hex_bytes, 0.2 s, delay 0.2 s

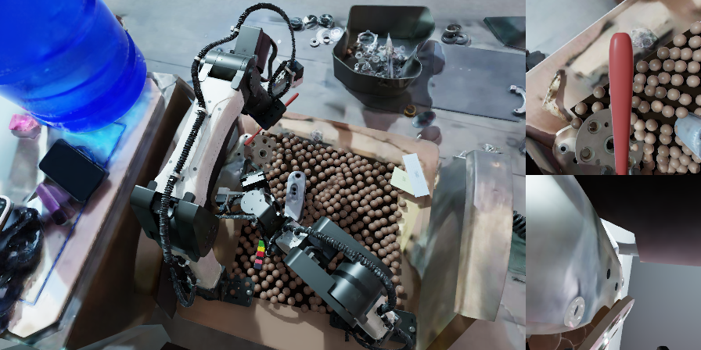R -105 715 262, -30 30 90, -10 -95 28, 48. L -29 572 346, 29 93 22, 63 -1 -78, 10. Camera 776, -9 94 32, 100 10 0

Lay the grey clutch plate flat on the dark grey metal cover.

7FF80F80A7EB80480A769800800800800800800FFF
